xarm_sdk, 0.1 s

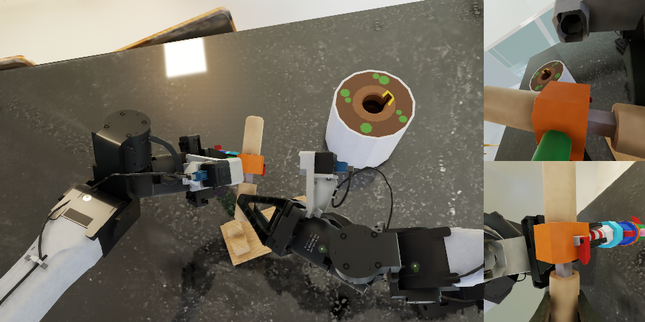R 182 4 277, 73 67 -14, 16 -38 -91, 23. L 249 -4 261, 3 -94 -33, -88 13 -45, 13. Camera 5 8 844, 39 -2 -92, -24 -97 -8
right.set_servo_cartesian([181.6, 3.7, 277.0, -99.0, -22.5, -44.2])
right.set_gripper_position(214)
left.set_servo_cartesian([248.9, -4.2, 261.4, -126.5, -55.8, -146.5])
left.set_gripper_position(121)

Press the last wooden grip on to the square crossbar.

right.set_servo_cartesian([187.8, 0.1, 281.8, -98.2, -23.4, -44.9])
right.set_gripper_position(0)
left.set_servo_cartesian([246.2, -4.8, 260.4, -126.6, -55.7, -147.3])
left.set_gripper_position(0)
